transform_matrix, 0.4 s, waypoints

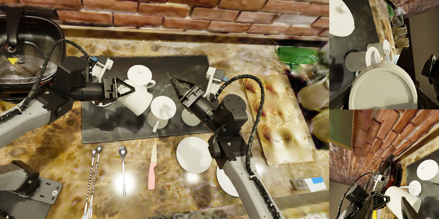R 364 -37 320, 55 83 -13, 33 -36 -87, 42. L 337 102 218, 48 -81 -33, -8 -42 90, 79. Camera 1 14 862, 45 -7 -89, 25 -95 20
right matrix: 0.768 0.330 0.549 0.364 -0.438 -0.356 0.826 -0.037 0.468 -0.874 -0.129 0.320; gripper: 0.042
left matrix: 0.872 -0.084 0.482 0.337 0.407 -0.422 -0.810 0.102 0.272 0.902 -0.334 0.218; gripper: 0.079

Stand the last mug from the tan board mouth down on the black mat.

right matrix: 0.759 0.397 0.516 0.367 -0.204 -0.608 0.767 -0.026 0.618 -0.688 -0.380 0.278
left matrix: 0.836 -0.297 0.462 0.328 0.164 -0.667 -0.727 0.106 0.524 0.683 -0.509 0.199; gripper: 0.038
